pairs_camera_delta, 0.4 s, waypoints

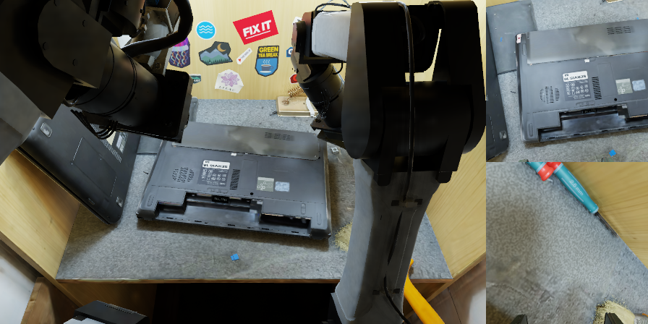R 217 -27 631, 58 60 55, 56 20 -80, 49. L -95 -57 420, 13 6 99, 97 18 -14, 46. Camera 550, 1 -64 -77

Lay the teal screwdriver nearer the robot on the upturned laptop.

R: position x=+40 y=+11 z=-15 rotation rx=-9.8 ry=-10.6 rz=-16.8 grip=-24 | L: position x=+0 y=+0 z=+0 rotation rx=+0.0 ry=+0.0 rz=-0.1 grip=+1
